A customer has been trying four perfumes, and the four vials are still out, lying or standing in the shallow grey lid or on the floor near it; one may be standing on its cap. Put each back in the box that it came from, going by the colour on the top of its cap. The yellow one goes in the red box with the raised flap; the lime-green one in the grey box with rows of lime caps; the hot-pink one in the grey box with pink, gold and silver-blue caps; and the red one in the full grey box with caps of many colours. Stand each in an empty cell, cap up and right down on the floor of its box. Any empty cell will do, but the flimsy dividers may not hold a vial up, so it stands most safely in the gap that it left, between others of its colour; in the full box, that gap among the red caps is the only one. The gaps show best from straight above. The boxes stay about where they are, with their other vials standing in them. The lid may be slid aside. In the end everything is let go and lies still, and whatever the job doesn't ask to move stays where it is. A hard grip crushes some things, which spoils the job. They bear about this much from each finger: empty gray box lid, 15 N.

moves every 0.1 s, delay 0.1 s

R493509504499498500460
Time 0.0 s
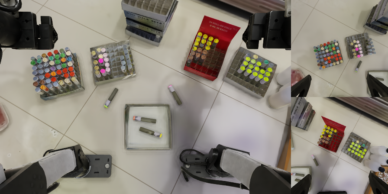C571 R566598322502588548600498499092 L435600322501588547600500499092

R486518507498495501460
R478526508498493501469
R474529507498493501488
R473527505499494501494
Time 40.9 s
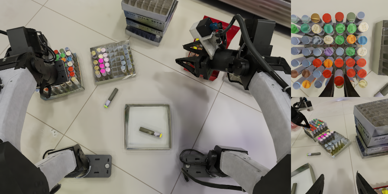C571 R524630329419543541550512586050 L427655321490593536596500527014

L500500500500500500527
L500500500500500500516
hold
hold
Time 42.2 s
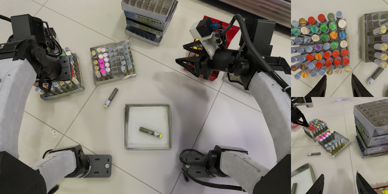C571 R524630329419543541550512586050 L435648321495595530599502511039

L537493504501526502500
L537495502501526501500
L538496500500526501500
L538498497499526500500
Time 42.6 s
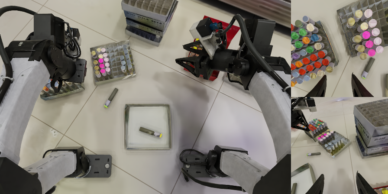C571 R524630329419543541550512586050 L446648321500596529599504485039

L538500494499526500500
L538501493499526500500
L537502489499527500500
L536504487498527500500
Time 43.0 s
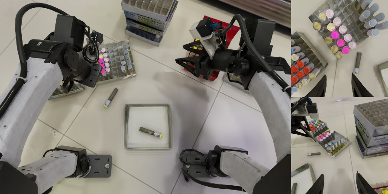C571 R524630329419543541550512586050 L457648320506596527591506459039

L535505483497527501500
L535506481497526501500
L533507480497526500500
L532507479496526500500
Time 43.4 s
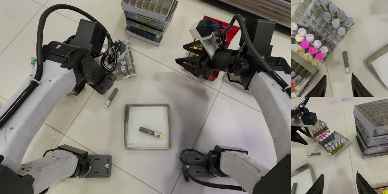C571 R524630329419543541550512586050 L468650316511597523577506436039

L531506477496526500500
L531506476497527500500
L529506475497527500500
L528506474497527501500
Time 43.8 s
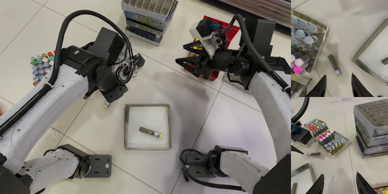C571 R524630329419543541550512586050 L478652310515597517557505418039

L526506472497526501500
L525506471497526500500
L523505470496526500500
L522505470496526500500
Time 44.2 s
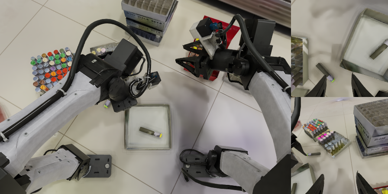C571 R524630329419543541550512586050 L486654302517598511533505406039

L521505469497526500500
L520506468497527500500
L518506467496527500500
L517506466496526500500
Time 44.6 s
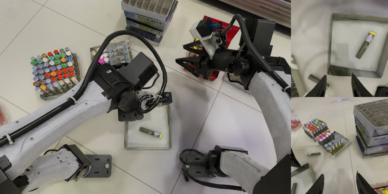C571 R524630329419543541550512586050 L492656294517598505506503400039

L515507465496526500500
L513508467496525500500
L509506475497519500500
L506509483497513500500
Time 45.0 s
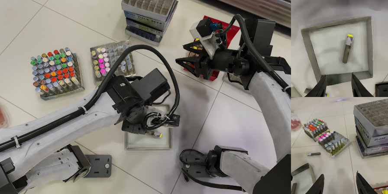C571 R524630329419543541550512586050 L497658285516599498481501402039

L505512488498508499500
L504514490498506499500
L503512490498505499500
L504510491498505499500
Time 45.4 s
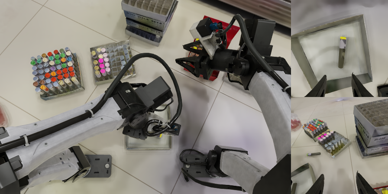C571 R524630329419543541550512586050 L497662282515599497473501404039

L504508491498505499500
L504508492497504499500
L503508492497504499500
L503507492498504499500
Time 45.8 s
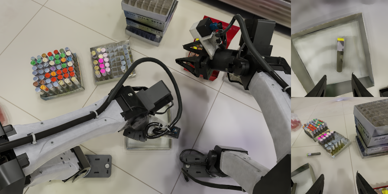C571 R524630329419543541550512586050 L498665281514599496471500404039

L503504492498503498500
L504501493498503498500
L504500494498502498500
L504499495498502498500
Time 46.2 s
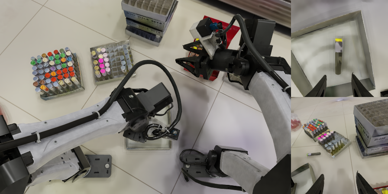C571 R524630329419543541550512586050 L498667281514599496470500405039

L504499495498502498500
L504499495498502498500
L503499495498502499500
L502499497
L501500499
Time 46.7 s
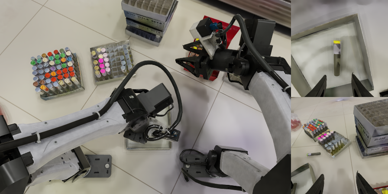C571 R524630329419543541550512586050 L498666280515599494468499405039

hold
hold
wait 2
L501502502
L502505503
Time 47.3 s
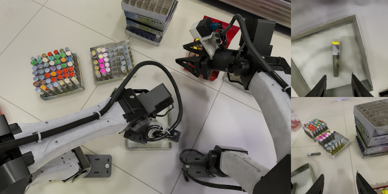C571 R524630329419543541550512586050 L498667279515599493468498405039

L503510505
L502513505
L498511503
L496511500
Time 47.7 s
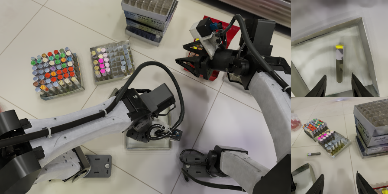C571 R524630329419543541550512586050 L500669281516599493467499406039

L497510500
L497511500
L496509500
L496509500
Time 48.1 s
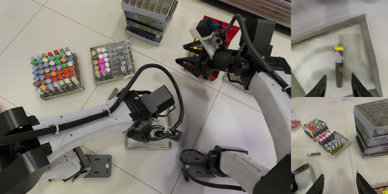C571 R524630329419543541550512586050 L500672281516599493467499406039

L496509500
L496510500
L496507500
L497504500
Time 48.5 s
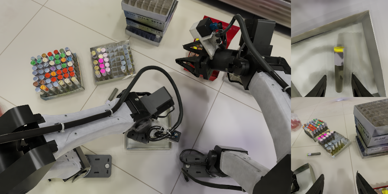C571 R524630329419543541550512586050 L500674280515599493467499406039

L497503501
L498503501
L497502501
L497502500
L498502500
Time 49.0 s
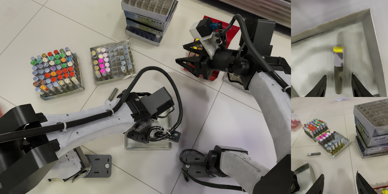C571 R524630329419543541550512586050 L500675280515599493466498406039

hold
hold
hold
hold
R500500500500500500495 L499500501500499500469
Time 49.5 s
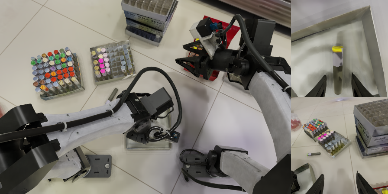C571 R524630329419543541550512586050 L500675280515599493467498406039

R500500500500500500495 L499500501500500500469
L500500500500500500485
hold
hold
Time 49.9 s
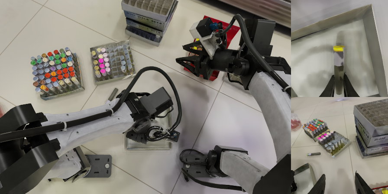C571 R524630329419543541550512586046 L499675280515599493467498406013

hold
R498499499497503501500 L500487500500500500505
R495498498494505502500 L501474500
R493496497491508504500 L506461509500500495500
R491495495490510504500 L517451521501499488500
R491497493489510505500 L518451524500500486500
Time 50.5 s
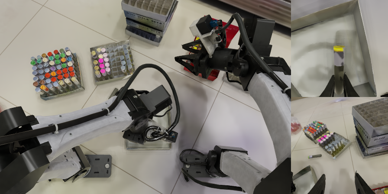C571 R523628329420542542552516584046 L497670280512599490469494405013

R491501492486512506500 L516456527499501483500
R491503492484513507500 L515459530498501480500
R492503492485513507500 L513461530499502480500
R493502493485513508500 L512458528500503479500
